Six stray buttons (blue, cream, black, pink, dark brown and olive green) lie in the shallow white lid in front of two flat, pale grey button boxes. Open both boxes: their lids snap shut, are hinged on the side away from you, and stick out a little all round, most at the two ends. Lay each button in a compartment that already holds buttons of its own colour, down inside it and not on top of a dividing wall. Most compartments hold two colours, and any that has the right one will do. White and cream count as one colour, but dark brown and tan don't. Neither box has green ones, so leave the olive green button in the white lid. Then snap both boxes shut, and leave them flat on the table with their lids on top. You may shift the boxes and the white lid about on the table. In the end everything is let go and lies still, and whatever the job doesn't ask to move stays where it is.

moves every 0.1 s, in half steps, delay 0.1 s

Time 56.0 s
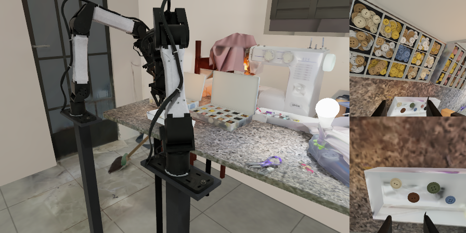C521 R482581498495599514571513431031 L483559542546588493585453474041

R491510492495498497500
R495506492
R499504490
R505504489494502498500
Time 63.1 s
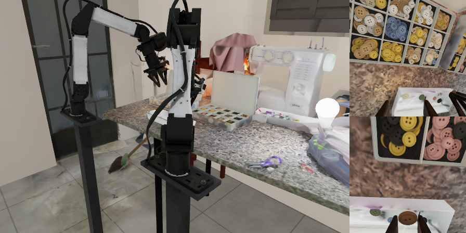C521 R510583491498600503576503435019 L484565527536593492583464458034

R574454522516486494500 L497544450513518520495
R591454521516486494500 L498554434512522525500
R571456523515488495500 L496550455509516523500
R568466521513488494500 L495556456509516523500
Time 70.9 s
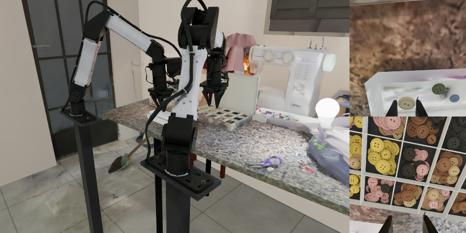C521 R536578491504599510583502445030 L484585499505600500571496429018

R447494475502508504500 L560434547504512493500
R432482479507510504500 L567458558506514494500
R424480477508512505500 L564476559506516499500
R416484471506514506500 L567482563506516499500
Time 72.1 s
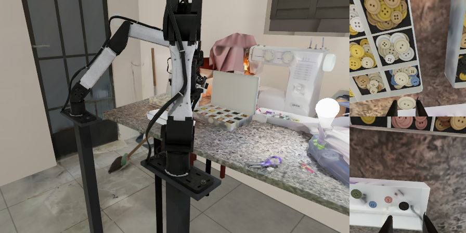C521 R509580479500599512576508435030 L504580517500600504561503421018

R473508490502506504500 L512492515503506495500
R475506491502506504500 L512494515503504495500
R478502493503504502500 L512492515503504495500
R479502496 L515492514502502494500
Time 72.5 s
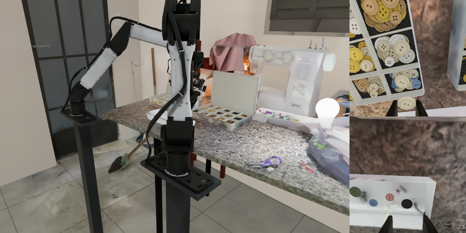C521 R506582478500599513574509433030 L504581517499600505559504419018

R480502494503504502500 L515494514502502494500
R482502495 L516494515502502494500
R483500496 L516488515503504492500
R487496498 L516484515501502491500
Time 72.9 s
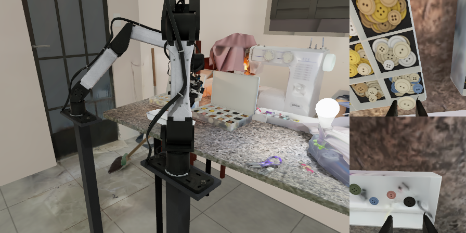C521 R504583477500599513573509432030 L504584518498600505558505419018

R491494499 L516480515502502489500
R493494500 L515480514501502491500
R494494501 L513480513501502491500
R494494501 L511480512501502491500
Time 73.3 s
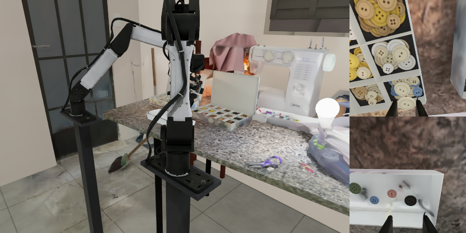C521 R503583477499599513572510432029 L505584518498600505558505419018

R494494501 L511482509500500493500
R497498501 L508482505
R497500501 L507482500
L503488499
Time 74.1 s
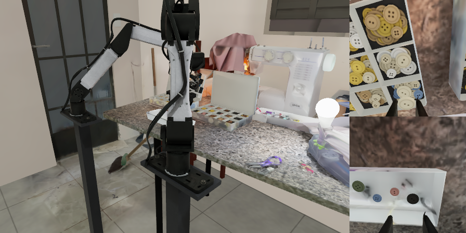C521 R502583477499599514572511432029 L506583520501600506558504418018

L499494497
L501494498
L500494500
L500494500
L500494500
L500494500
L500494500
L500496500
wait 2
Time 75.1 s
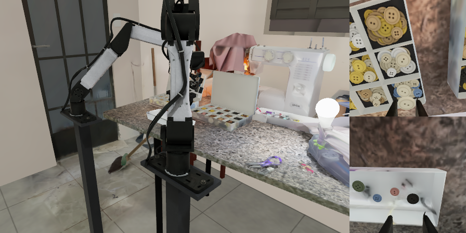C521 R502583477499599514572511432029 L507582520502600506558503418018

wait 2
R496516499494500501500 L496514499499500504500
R491532499488500500500 L491526499500500507500
R493550493483500501500 L493528500500500507514
R495562490478502500500 L491528499500500507510
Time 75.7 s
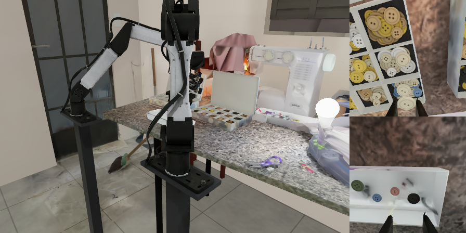C521 R501585476499599512573509432029 L507581520502600506558503418020

R500544493483502501500 L489528498500500507505
R502536494487502501500 L491524499500500507500
R501532496488500500500 L491520499
R501528496490500501500 L492508497501500503500
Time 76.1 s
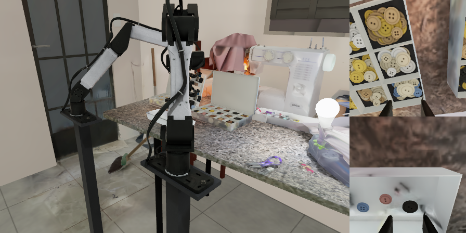C521 R501591474498600504573504431029 L507581520502600506558503418028

R501524498493500500500 L496500499500500500500
R502516501 L494494498
R502514501 L494490498501500498500
R501516498493500500500 L496488499
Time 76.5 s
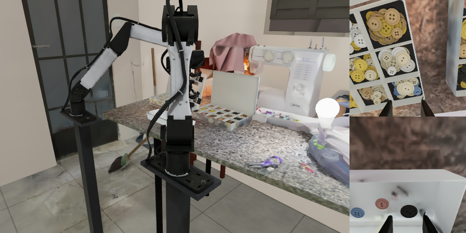C521 R501593474498600502573503431029 L507580520503600506558503418028

R501516498493500500500 L496488499501500498500
R501516498493500500500 L496492499501500498500
R502508501 L496494499
R502502504 L494500498
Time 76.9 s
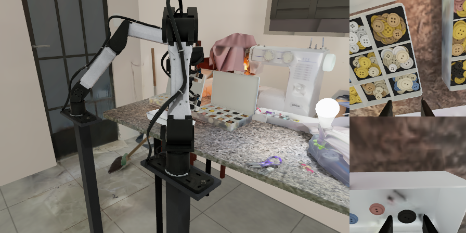C521 R501595473498600500573501431029 L507577520506600506558502418028

R501502506 L494504498
R501502503 L496506499
L496506499
L497506498
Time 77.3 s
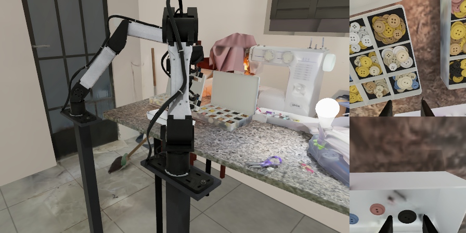C521 R501595474498600499573501431029 L507576520507600506558501418028

L497506498
L497506498
L497506498
L496506499
L496506499
L497506498
L496506499
L496506499
R500502500500502500495 L497506501
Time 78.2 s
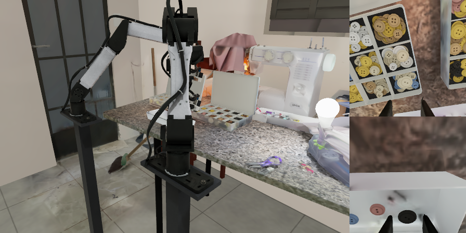C521 R501595474498600499573501431029 L507577520506600506558501418028

R500502500500500500495 L498504499
R501502498500500500492
R504502498501500498492
R504502498499500497492
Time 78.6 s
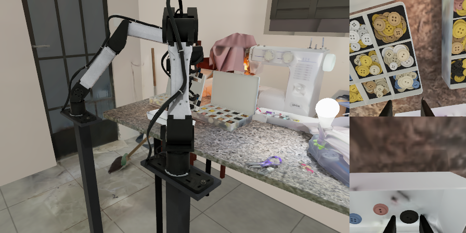C521 R500595474497600500572502431021 L507577520506600506558502418028

R503502495499500497492
R505502496499500497492
R503502495499500497495
R503502495499500497495
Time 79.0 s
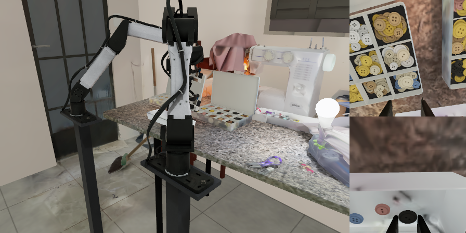C521 R500595475497600500572502431018 L507577520506600506558502418028

R503482502507500497506
R503460509514500497500
R503432517524500496500
R502404525534500499500
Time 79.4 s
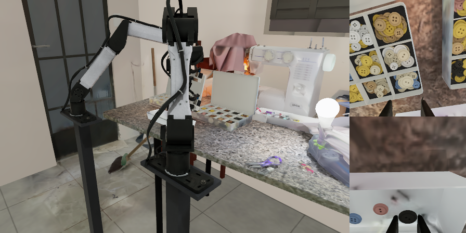C521 R501594474498600501573502431018 L507577520506600506558502419028

R499388531540500500500
R526410522530500498500
R554434516519500496500
R568452513512500493500
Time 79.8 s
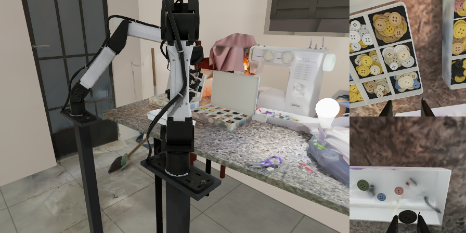C521 R503582478500599516572511432018 L507577520506600506558502419028

R579456518514498490500
R582454528515496488500
R582458528515494488500
R586460533515494488500 L493504481498498499500
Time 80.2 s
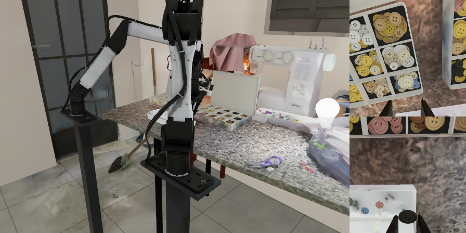C521 R515580477505599516571508430018 L507577520506600506558502419028

R588468529513492487500 L489506462497496498500
R585474527512492489500 L489500452497496498500
R586476525510492488500 L492480432495494492500
R588476526510492488500 L491472422495492490500
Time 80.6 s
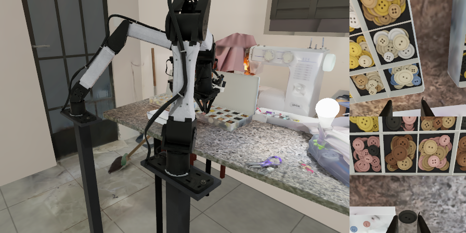C521 R530579479510598519571506430018 L503581514501600505559504420028

R587476528510494488500 L489474421495490490500
R588476526510494488500 L489478419492488490495
R591476526512494486500 L487482417491486492495
R589474525512494486500 L487482422491486492500
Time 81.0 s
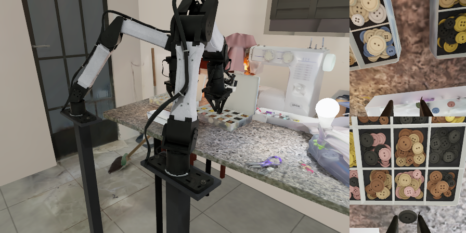C521 R542580480515597521571504430018 L500580503502600505562503422025

R583478523509494487500 L488486420491486492500
R574480522508492488500 L490488424491486492500
R565482521509494489500 L490490431491488492500
R556482520509494489500 L492490442491490492500
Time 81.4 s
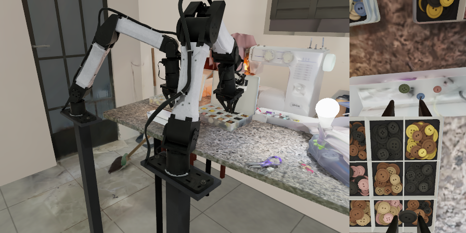C521 R553581482520596522571502430018 L496581491502600503566501425024

R542484520508494491500 L495492453491490492500
R528486519509494494500 L499494461493492493500
R522488517509496494500 L500496467493494493500
R519488515508498495500 L503494471493496493500
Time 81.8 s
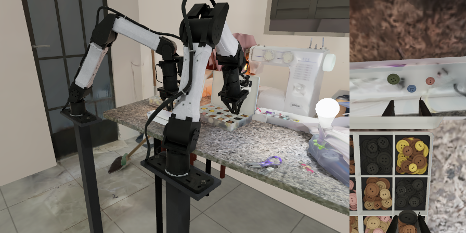C521 R558582483522595524572500431018 L495583485503600502569499428024

R515494510505498496500 L500494474494496494500
R513500506 L501492472494498494500
R511500505 L501492472494498494500
R509502501 L503492473493498493500
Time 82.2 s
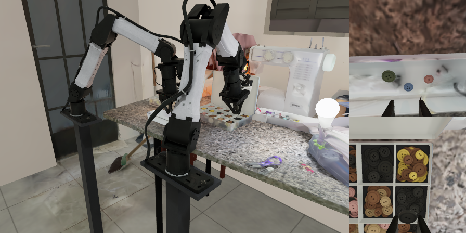C521 R559582484524594525572500431018 L494585483503600502571499429024

R507502500 L504488479494500494500
R507500500 L505486484494500494500
R507496500 L507482486494502494500
R507494500 L506482487494502494500
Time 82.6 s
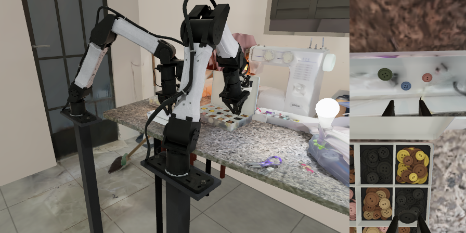C521 R560583484524594525573500431018 L493585482503600501572499430024

R507494500 L506482487494502494500
R507494500 L506482487494502494500
R506494502 L507484490495502492500
R502494504 L505490492496502495500
R499494504 L501496496
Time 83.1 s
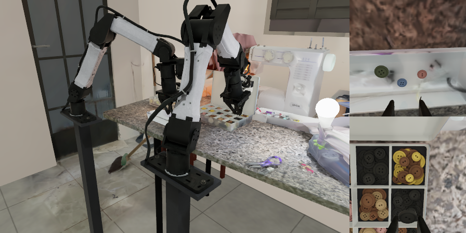C521 R561583484525594525573499431018 L494583480506600499571495430024

R499494504
R499494504
R499494504
R499494504
R499496504
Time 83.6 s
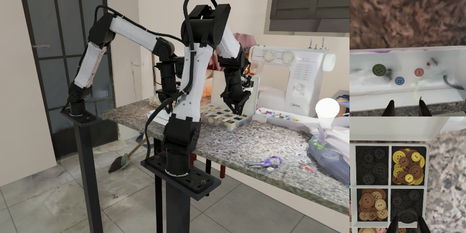C521 R561583484525594525573499432018 L494583480506600498571494430024

R501494503
R501496503
R501496503
R501496503
R501496503
R502496501
R501496503
R502508501499500502500 L500516500502500504500
R502520501496500502500 L498528499503500509500
R500522500496500502514 L494546501503500514500
R501522498496500502510 L493562503505500518500
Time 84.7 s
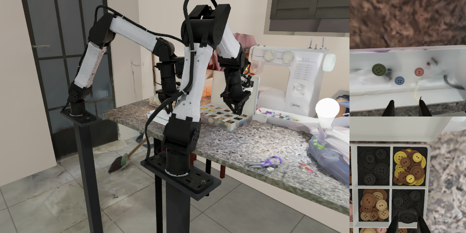C521 R561584484524594526573500432021 L494584480505600498571495430024

R501512498496500502505 L493560503505498515500
R501508498497500501500 L495550504504498512500
R502496501500500500500 L496534502503500509500
R502488501501500498500 L498528503502500508500
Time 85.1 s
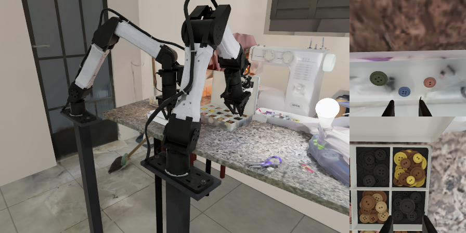C521 R561584484524594526573500432029 L493590480498600500571501430024

R502482501504500498500 L499524502503500507500
R503476502505500496500 L501522503
R503470502505500496500 L501520503
R503464502508500495500 L499520502503500507500
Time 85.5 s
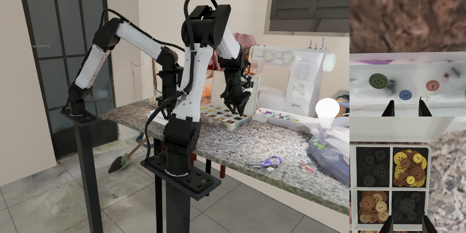C521 R561584484524593526573500432029 L492592480497600500571502430024

R505460503509500494500 L499522502503498507500
R503462502508500495500 L502522501
R503472502505500496500 L502518501
R502480501 L503516502
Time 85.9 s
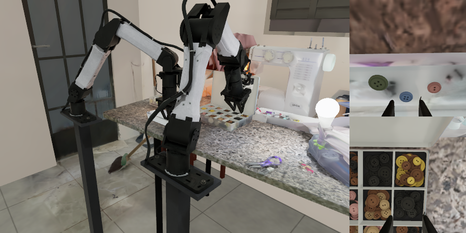C521 R561581485526592528573501432029 L492592480497600500571502429024

R502482501 L503516502
R502482501 L503516502
R502482501 L503512502
R502484501 L506502502
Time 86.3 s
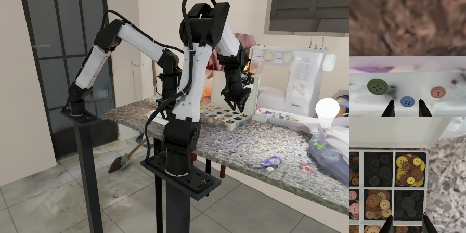C521 R561580485526592529573501432029 L492594480495600500571504429024

R502486501 L506502502
R503492499 L504502501
hold
hold
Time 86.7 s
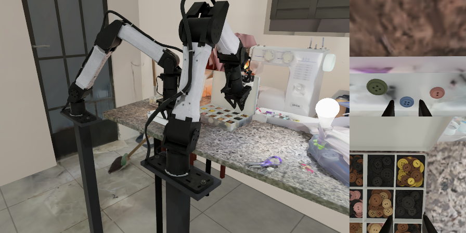C521 R561578485527592530573501432029 L492594480495600500571504430024

hold
L499502502500500500495
L499502502500502500495
L499502502500500500492
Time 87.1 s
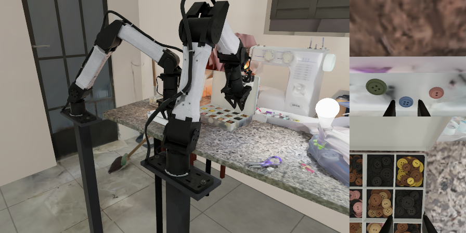C521 R561578485527592530573501432029 L492594480495600501571504430021

L498502503502500501492
L496502502500500500492
L497502501500500500494
L496502502500500500495
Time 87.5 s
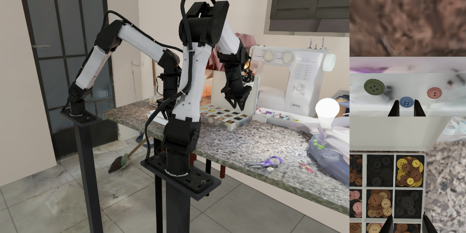C521 R562578485527592530573501432029 L492594480495600501571504430014

L496502502500500500495
L502482501499500494506
L507462500498500489500
L513434499498500482500
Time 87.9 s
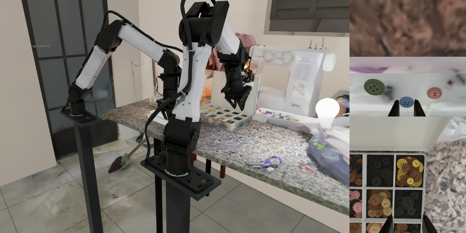C521 R562578485527592530573501432029 L492594480495600501571504430014

L517404497495500475500
L522382495493500467500
L518390524497502472500
L510412554503500481500
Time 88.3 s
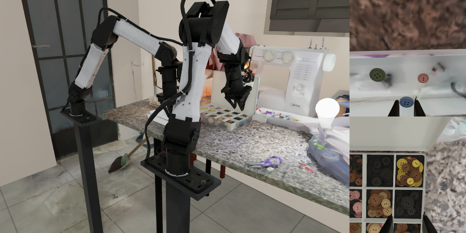C521 R562578485527592530573501432029 L495585480504600500571497430014

L503436569506502487500
R476500501498500503500 L505450584509502489500
R451498502496500507500 L502454588510504488500
R437496502497500508500 L499460585509504489500
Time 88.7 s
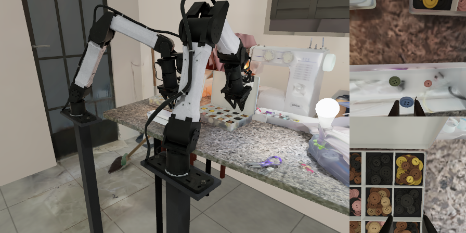C521 R561578484526592528573501432029 L496580490508600503572496431014

R418498508499500509500 L495464585509504489500
R407504504497502512500 L498464583510506488500
R398516495490504515500 L501464582510506488500
R420522491491504513500 L503462562508506488500
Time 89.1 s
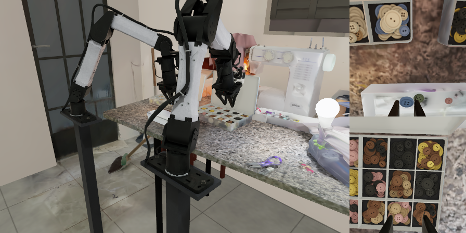C521 R550575486522593529575503433029 L495580504509599508573499431014

R420524491491506513500 L503464562508506488500
R415522487490506515500 L502464566509506487500
R398520488487504516500 L502464578510504488500
R418520490492504512500 L502464563509504489500
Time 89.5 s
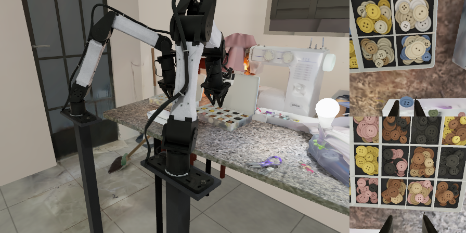C521 R538575486516595525574505433029 L495580514510599512572500431014

R420520491492504512495 L502464563510504488500
R415520487491506513495 L504466567509506487500
R402522486487504516500 L501466579510504488500
R421520489490504512500 L499466564509504489500
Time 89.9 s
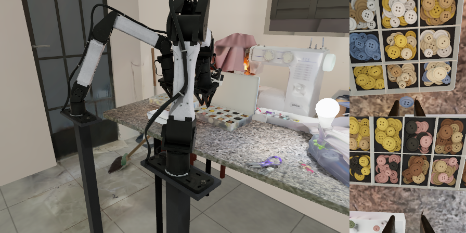C521 R525575486512597522574506434025 L496580525513598516573502431014

R423522490492506512500 L502470556509506489500
R422522492492506512500 L501474553508506491500
R416526490490504512500 L500476555508504491500
R424526488490504512500 L499480552507504493500
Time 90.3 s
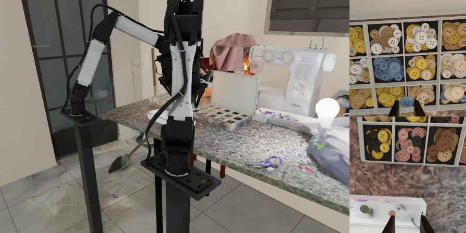C521 R514576486506598520574508434024 L496580534515597519572502431014

R447526489492506509500 L500482533506504494500
R458532491490506508500 L499490521506504494500
R462536489488504507500 L501496513505504496500
R460540488488502507500 L498500511
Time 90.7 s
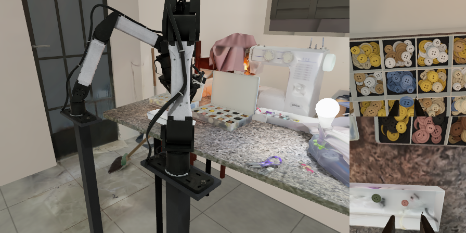C521 R507576486503598519573511433024 L496580539517596522572503431014

R463544488488502507500 L498498511
R465546487487502506500 L498500511502502497500
R468550486487502506500 L496502509
R469550485485500505500 L496502509
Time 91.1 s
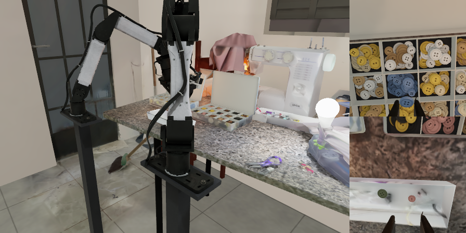C521 R503576486500598519573513433024 L496581540518596523572503430014

R471550486486500503500 L498502511
R472550484486500503500 L498498511502500497500
R478546483488502504500 L497498508
R483544482489502502500 L496498507
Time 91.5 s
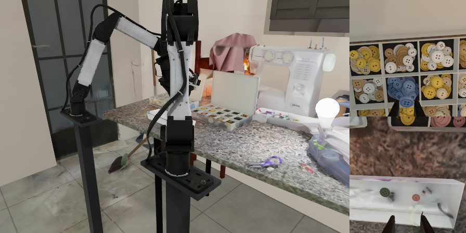C521 R500578487499598518573513433024 L496582540518596523572503430014

R486544481487502501500 L498492506
R487542480487500501500 L500490507
R486540481487500501500 L500492507
R486542481487500501500 L499492504
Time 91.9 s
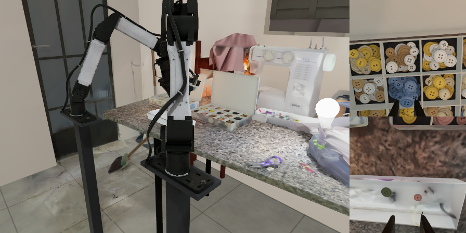C521 R500578487499598518572514432024 L496583541518596524572504430014

R489534483488500500500 L499492502
R495522490493500500500 L500492500
R498508496 L502490501
L502490501
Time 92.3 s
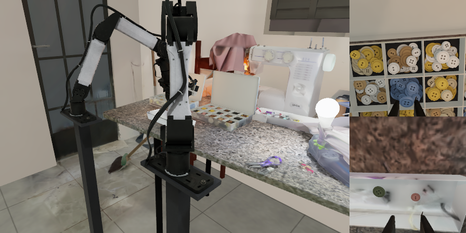C521 R498583484498599513572510432024 L495583541518596524571504430014

L503490499
L503490499
L503490499
R501516498494500501500 L503502499500500500500
R499530497490500501500 L500516500498500503500
R500544493486500500500 L500520500498500503514
